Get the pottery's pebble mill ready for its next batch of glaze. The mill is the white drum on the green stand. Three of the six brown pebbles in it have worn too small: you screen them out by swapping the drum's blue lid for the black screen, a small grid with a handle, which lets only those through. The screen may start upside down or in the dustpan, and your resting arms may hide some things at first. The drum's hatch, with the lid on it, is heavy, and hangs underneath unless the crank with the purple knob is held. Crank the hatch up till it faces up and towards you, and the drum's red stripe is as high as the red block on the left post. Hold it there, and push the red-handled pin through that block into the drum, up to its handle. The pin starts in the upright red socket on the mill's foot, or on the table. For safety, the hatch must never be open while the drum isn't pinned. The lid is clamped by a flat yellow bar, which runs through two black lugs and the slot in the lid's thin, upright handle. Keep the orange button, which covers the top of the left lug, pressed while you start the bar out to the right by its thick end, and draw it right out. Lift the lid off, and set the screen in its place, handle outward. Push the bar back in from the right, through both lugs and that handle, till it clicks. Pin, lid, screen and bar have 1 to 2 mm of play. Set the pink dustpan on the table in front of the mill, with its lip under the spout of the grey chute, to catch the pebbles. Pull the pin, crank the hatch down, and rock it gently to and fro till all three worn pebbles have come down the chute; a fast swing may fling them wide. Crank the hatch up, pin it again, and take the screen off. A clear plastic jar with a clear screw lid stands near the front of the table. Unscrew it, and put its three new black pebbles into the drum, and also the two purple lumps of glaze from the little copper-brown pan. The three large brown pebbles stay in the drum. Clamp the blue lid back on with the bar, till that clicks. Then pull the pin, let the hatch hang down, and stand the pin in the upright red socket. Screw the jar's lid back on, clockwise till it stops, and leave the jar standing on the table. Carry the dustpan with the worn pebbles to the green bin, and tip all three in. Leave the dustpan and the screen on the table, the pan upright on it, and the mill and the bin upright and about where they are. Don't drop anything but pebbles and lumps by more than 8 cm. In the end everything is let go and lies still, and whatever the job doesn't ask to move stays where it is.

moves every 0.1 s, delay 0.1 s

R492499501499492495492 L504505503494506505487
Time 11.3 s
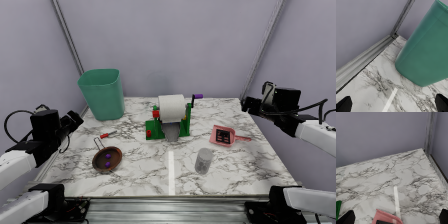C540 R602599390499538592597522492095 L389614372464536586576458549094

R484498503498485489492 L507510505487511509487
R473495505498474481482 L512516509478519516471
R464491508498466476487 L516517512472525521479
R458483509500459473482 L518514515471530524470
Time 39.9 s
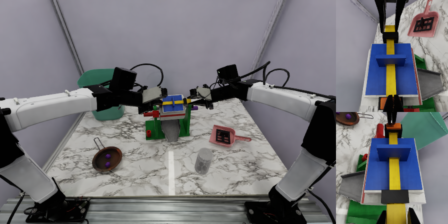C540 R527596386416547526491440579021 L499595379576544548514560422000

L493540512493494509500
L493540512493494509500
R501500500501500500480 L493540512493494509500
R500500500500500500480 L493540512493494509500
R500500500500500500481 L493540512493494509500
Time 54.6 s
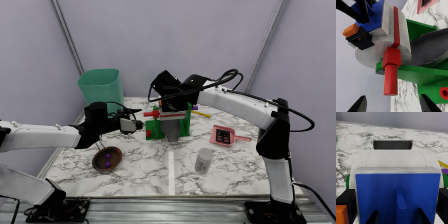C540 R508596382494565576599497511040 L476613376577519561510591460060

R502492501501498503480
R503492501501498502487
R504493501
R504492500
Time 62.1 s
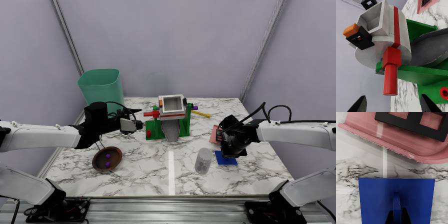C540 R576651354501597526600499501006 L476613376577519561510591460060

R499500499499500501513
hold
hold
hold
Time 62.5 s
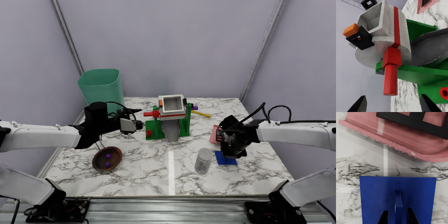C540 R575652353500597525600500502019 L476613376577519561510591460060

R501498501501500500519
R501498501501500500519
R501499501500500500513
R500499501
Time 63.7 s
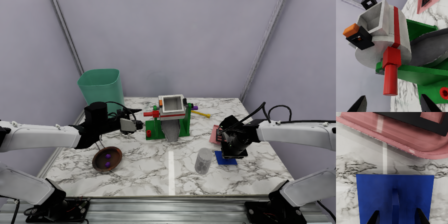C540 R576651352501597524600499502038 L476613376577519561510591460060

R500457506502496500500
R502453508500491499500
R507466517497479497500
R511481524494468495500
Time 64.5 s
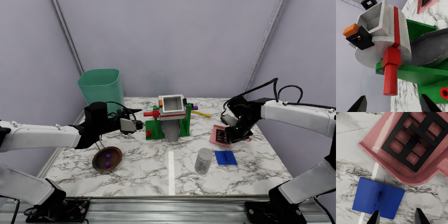C540 R580638365497598518593496537038 L476613376577519561510591460060

R503497535498446503500
R504498534499446504500
R503498531500450505500
R501498528501453506500
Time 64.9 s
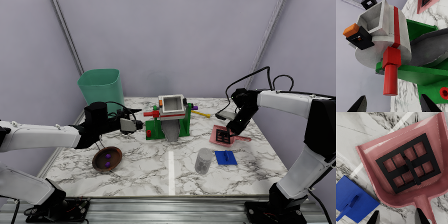C540 R583638378489599513566498575038 L476613376577519561510591460060

R499497520501462506500
R497497514501469506500
R496497506500479505500
R494497501500487504500
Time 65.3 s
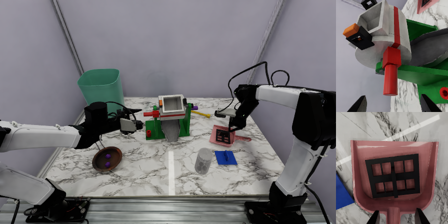C540 R585638385482598510537497593038 L476613376577519561510591460060

R494498499499493503500
R495498499499496503500
R495498499498498503500
R495498499498499503500
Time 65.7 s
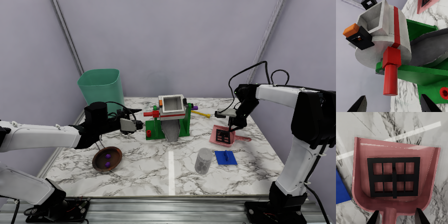C540 R585637385481598509529497596038 L476613376577519561510591460060

R496498500
R497500499
hold
hold
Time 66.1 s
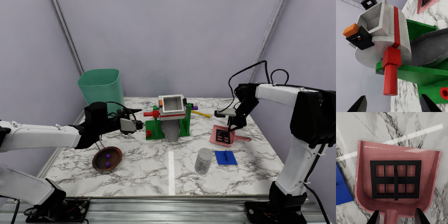C540 R584637385479597507529499596038 L476613376577519561510591460060

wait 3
R498507502
R496514504501500499500
R495520505
R495524505
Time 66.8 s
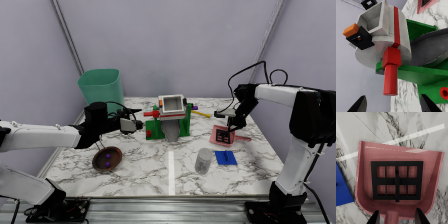C540 R583638386478597506529500596038 L476613376577519561510591460060

R495525502
R494524501
R494522501
R494521500
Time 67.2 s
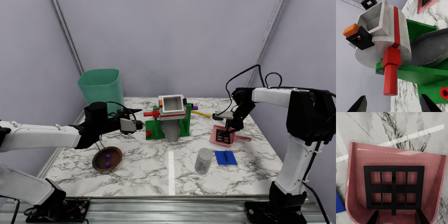C540 R583644387478597507528500596038 L476613376577519561510591460060

R494521500
R494521499
R495516499
R496512498
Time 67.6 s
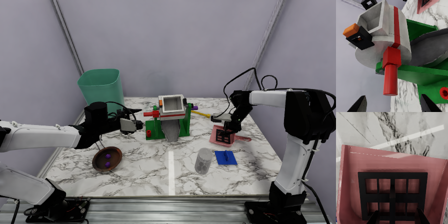C540 R582648387478597507528499596038 L476613376577519561510591460060

R498508497501501499481
R498507496500501499481
R498507496500501499488
R498504497
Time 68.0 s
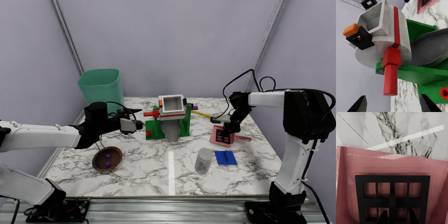C540 R581650387478597507528499596020 L476613376577519561510591460060

hold
hold
R502499501501500499480
R502498501501500499480
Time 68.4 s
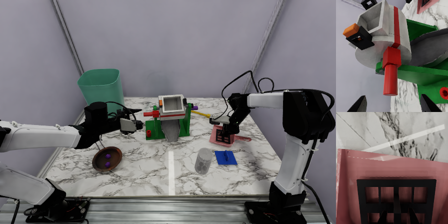C540 R580651387478597507529499596015 L476613376577519561510591460060

R502498500500500499491
R501498500500500499495
R501498500500500499495
R501498500500500499495
R501498500
R501498500
R501490501
R501483501
R500469501
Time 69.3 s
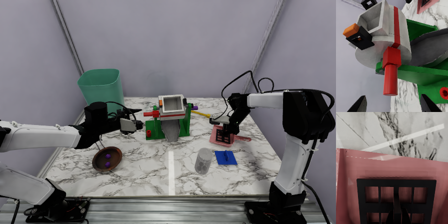C540 R581651387480598507529499596006 L476613376577519561510591460060

R499456502
R498451503503499502495
R498454501
R498469497
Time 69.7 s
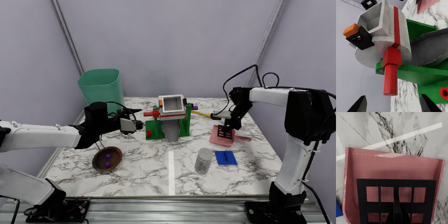C540 R581642388481598509529497596006 L476613376577519561510591460060

R498482496
R498490497
R498491499
R498491501
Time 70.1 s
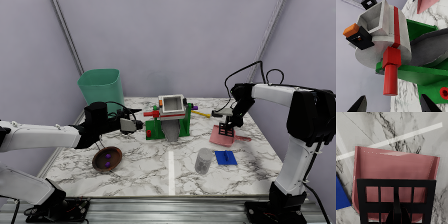C540 R581638387481598507529498596006 L476613376577519561510591460060

R497491502
R497491503
R498493503
R498495501
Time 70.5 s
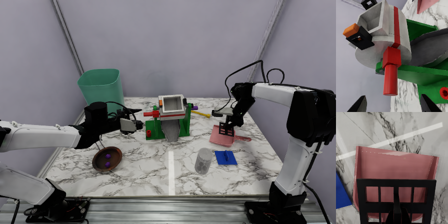C540 R581637387481598508529498596006 L476613376577519561510591460060

R498497500
hold
hold
hold
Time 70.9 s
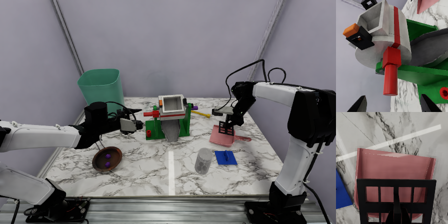C540 R581636387479598508528498596006 L476613376577519561510591460060

hold
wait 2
R494488496502505498495
R487475491504509497495
R478454483508516494495
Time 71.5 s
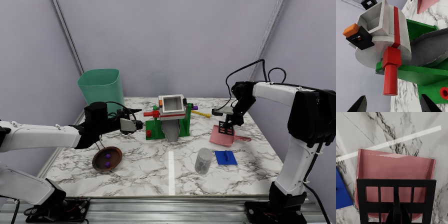C540 R580634387479597509529497596006 L476613376577519561510591460060

R471439477511522492495
R470432475512528492495
R473432475513533494495
R477436476513536497495
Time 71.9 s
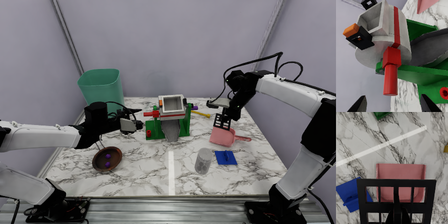C540 R568614379483596524539484591006 L476613376577519561510591460060

R479439476514538499495
R476441479516539503495
R472441482518540507495
R459458492520541512495
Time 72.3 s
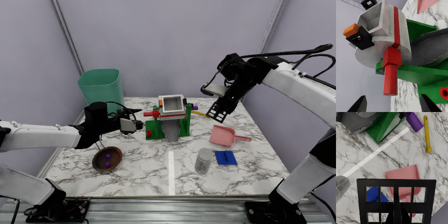C540 R555593370487590541561474575006 L476613376577519561510591460060

R447473503521541517495
R435495516519540521495
R425505527519539524495
R422504532521537529495
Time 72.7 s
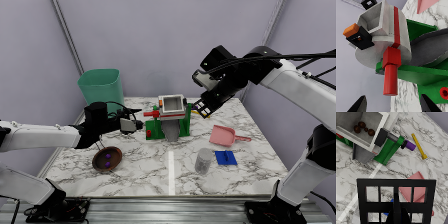C540 R538583365487581557582476552006 L476613376577519561510591460060

R421497532522534534495
R435496534521529531495
R448496537518524526495
R468501536514518518495
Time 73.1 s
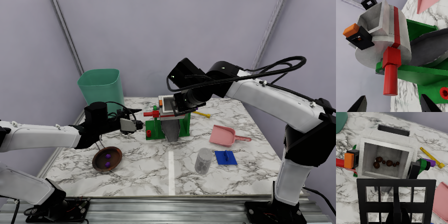C540 R517585369484570569595493529006 L476613376577519561510591460060

R480505533511513512495
R489504525508510507495
R494506519507509504495
R498509517505509501495
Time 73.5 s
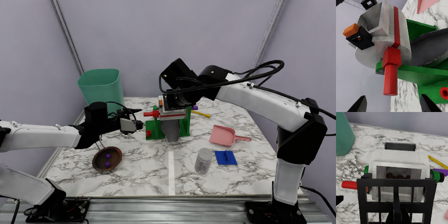C540 R510584374480564574597503523006 L476613376577519561510591460060

R498510516505508500495
R499511516505508500495
R499510516505508500495
R499511514504507499495
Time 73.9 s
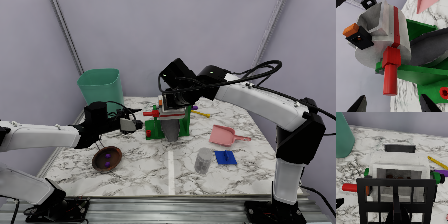C540 R510584375481563576598504521006 L476613376577519561510591460060

R501509509503505499495
R502504504502503499495
R502499501
R501495500
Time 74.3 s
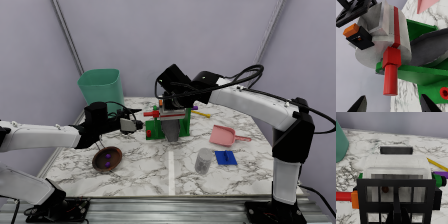C540 R509588378486561578599502516006 L476613376577519561510591460060

R501496499
R500497498
R500497498
R500497498
R500497499
R500497499
R500497499
R500497499
R500497499
R500497499
R500497499
R500497499
R500497499
R500498499
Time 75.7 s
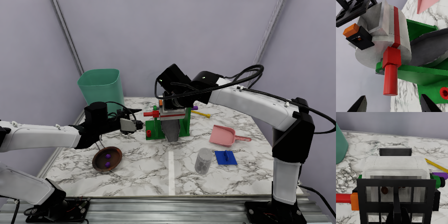C540 R510588378486560579599502515006 L476613376577519561510591460060

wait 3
R500500501
R499501504500499501495
R498504506
R498507509
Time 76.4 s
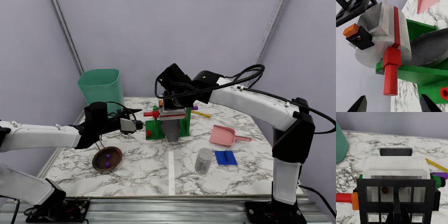C540 R510587378486561578599503516006 L476613376577519561510591460060

R497510510
R497513510
R497514508
R497513505
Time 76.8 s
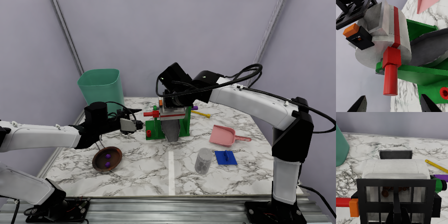C540 R510588380485560579599505515006 L476613376577519561510591460060

R497510504
R497510503
R498511502
R499511502
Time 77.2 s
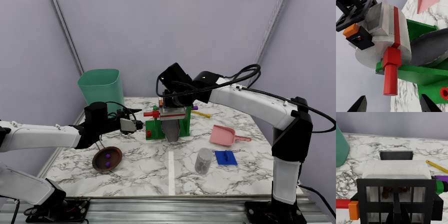C540 R509588381484560579599505516006 L476613376577519561510591460060

R499510502
R499505502
hold
hold
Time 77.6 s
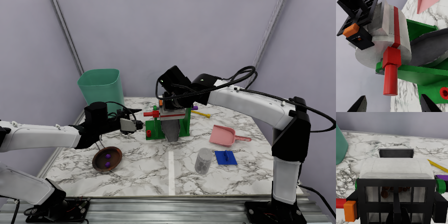C540 R509590381485560579599504516006 L476613376577519561510591460060

hold
hold
R500502500
R500502500
R500502500
R500502500
R500502500
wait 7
R500504500
R500507501
R500509503
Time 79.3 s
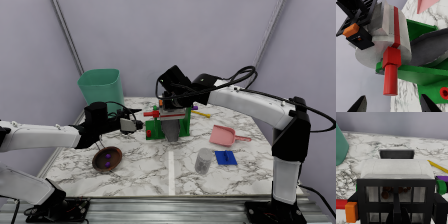C540 R509590382485560579599504516006 L476613376577519561510591460060

R499510506
R498506506
R497503505
R498506501500499499495
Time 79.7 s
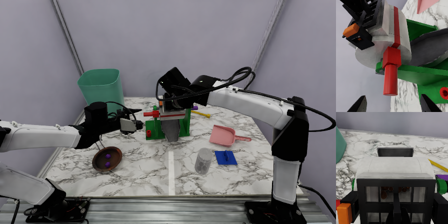C540 R509592382485561578599503516006 L476613376577519561510591460060

R500509497499499497496
R502512495498499496495
R503514494497499494495
R503512494497499495495
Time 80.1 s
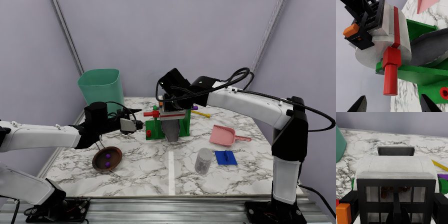C540 R509593382485561578599503516006 L476613376577519561510591460060

R503511494498499495495
R508507497499501495496
R512505500501503495495
R512505500501503495495
R511505499501503495495
R509509500497503493495
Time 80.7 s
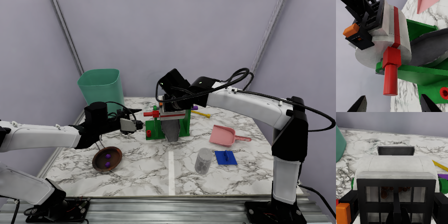C540 R509594382485561578599503516006 L476613376577519561510591460060

R508513501494504491495
R504510502495504493495
R501508502496503496495
R502507501498503498495
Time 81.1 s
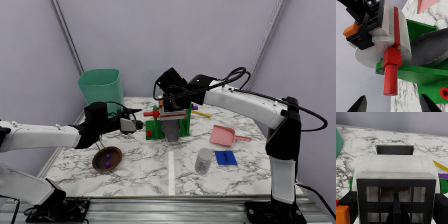C540 R509594383488563577599500515006 L476613376577519561510591460060

R502507501498502498495
R502506501498502498495
R502507501498502498495
R502506501
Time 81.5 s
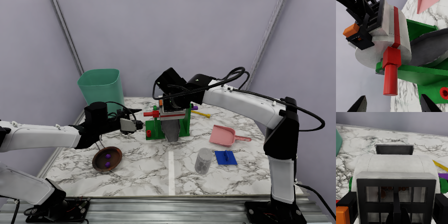C540 R509594383489563577599499515006 L476613376577519561510591460060

R502506501
R502506501
R502506501
R502506501
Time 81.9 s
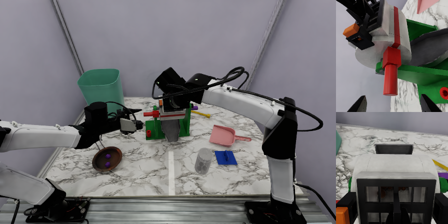C540 R509594383489564576599499514006 L476613376577519561510591460060

R502506501
R502505500
R502505500
R501499501501500500495
R500492501502500502496
R500492501
R500492501
R500493501502500502514
R500492500502500502513
R500493501502500502511
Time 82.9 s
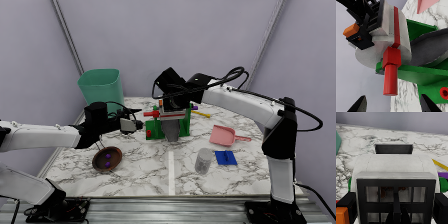C540 R509594383490564576599500514012 L476613376577519561510591460060

R499492499
R498492498
R498492498
R498493498502500502518
R499493499502500502518
